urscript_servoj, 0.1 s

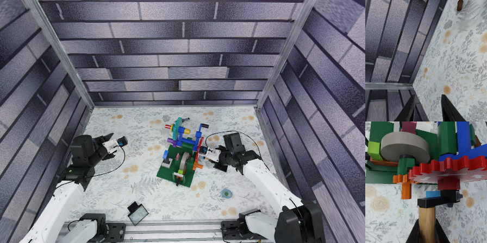R joints 15 68 46 -35 -18 -56, 274 -182 141, 41 42 -81, 90 -32 29, 19. L joints -2 53 39 -11 9 66, 330 269 239, 89 -19 -42, -46 -38 -80, 36. Camera -115 -36 903, 63 -1 -78, -2 -100 0
servoj([0.2588, 1.1927, 0.7994, -0.6177, -0.3074, -0.9799]) # right
rq_move(205) # right
servoj([-0.0264, 0.9241, 0.6881, -0.1995, 0.1622, 1.1517]) # left
rq_move(157) # left

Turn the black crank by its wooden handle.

servoj([0.2783, 1.1920, 0.7001, -0.4674, -0.2891, -0.9570]) # right
rq_move(255) # right
rq_move(155) # left
